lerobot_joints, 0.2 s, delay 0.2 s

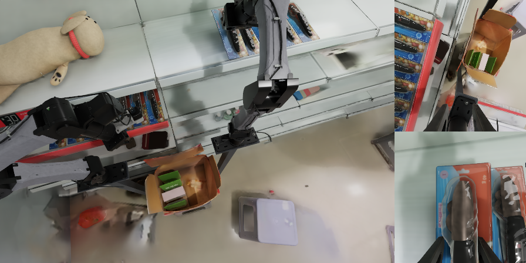R joints -12 82 111 -84 -12 -5, 309 -325 362, 58 11 -81, 0 -99 -14, 40. L joints -74 57 66 -81 0 -4, 55 124 212, 9 -28 -96, -94 -34 1, 30. Camera -233 -52 816, 37 -10 -92, -27 -96 0
{"right_j1.pos": -11.7, "right_j2.pos": 82.1, "right_j3.pos": 110.9, "right_j4.pos": -84.3, "right_j5.pos": -12.5, "right_j6.pos": -5.4, "right_grip.pos": 44, "left_j1.pos": -74.3, "left_j2.pos": 57.0, "left_j3.pos": 65.5, "left_j4.pos": -80.9, "left_j5.pos": 0.0, "left_j6.pos": -4.1, "left_grip.pos": 33}

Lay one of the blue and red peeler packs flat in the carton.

{"right_j1.pos": -11.7, "right_j2.pos": 82.1, "right_j3.pos": 110.8, "right_j4.pos": -84.3, "right_j5.pos": -12.5, "right_j6.pos": -5.5, "right_grip.pos": 0, "left_j1.pos": -71.4, "left_j2.pos": 51.3, "left_j3.pos": 72.2, "left_j4.pos": -87.9, "left_j5.pos": 0.7, "left_j6.pos": -0.1, "left_grip.pos": 33}
